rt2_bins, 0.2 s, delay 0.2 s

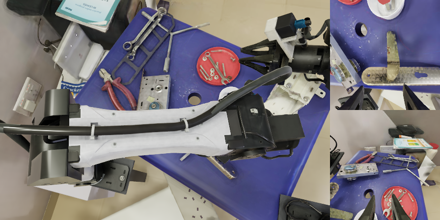R 327 -33 181, 8 96 -27, 100 -9 -2, 22. L 148 20 120, 22 19 -96, -48 -83 -27, 55. Camera 24 35 663, 28 17 -95, 22 -97 -10

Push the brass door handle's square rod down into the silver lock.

0 128 128 128 128 128 128 195 130 128 106 137 144 136 100
